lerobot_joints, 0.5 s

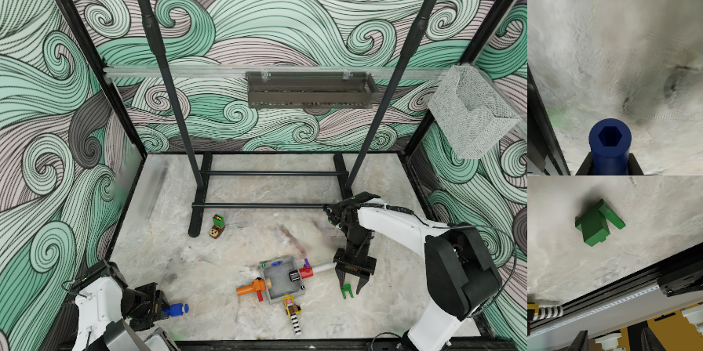R joints 27 105 69 -87 -17 51, 160 -172 97, -57 5 -82, -43 -87 24, 36. L joints 42 66 31 -67 17 -56, 111 333 55, 5 -35 -93, 99 15 0, 20. Camera -52 74 844, 63 -1 -78, -1 -100 1
{"right_j1.pos": 26.7, "right_j2.pos": 104.7, "right_j3.pos": 69.1, "right_j4.pos": -86.7, "right_j5.pos": -17.0, "right_j6.pos": 50.9, "right_grip.pos": 37, "left_j1.pos": 42.2, "left_j2.pos": 66.4, "left_j3.pos": 31.1, "left_j4.pos": -66.6, "left_j5.pos": 17.4, "left_j6.pos": -55.9, "left_grip.pos": 20}

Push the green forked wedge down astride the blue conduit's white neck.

{"right_j1.pos": 25.8, "right_j2.pos": 110.4, "right_j3.pos": 74.1, "right_j4.pos": -82.5, "right_j5.pos": -11.4, "right_j6.pos": 26.1, "right_grip.pos": 37, "left_j1.pos": 42.2, "left_j2.pos": 66.4, "left_j3.pos": 31.1, "left_j4.pos": -66.6, "left_j5.pos": 17.4, "left_j6.pos": -56.0, "left_grip.pos": 0}
